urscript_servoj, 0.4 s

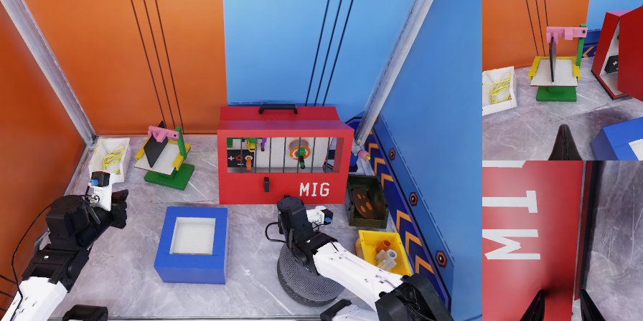R joints 29 69 28 8 26 104, 332 -205 134, 87 -2 -49, -49 -1 -87, 36. L joints -5 42 33 -10 10 4, 298 248 239, 91 -25 -34, -26 -96 0, 0. Camera -127 -58 873, 65 -1 -76, -1 -100 0
servoj([0.5122, 1.2023, 0.4913, 0.1470, 0.4571, 1.8190]) # right
rq_move(157) # right
servoj([-0.0838, 0.7362, 0.5733, -0.1768, 0.1662, 0.0625]) # left
rq_move(255) # left

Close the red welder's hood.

servoj([0.4121, 1.4422, 0.6192, 0.2166, 0.3302, 1.7961]) # right
rq_move(158) # right
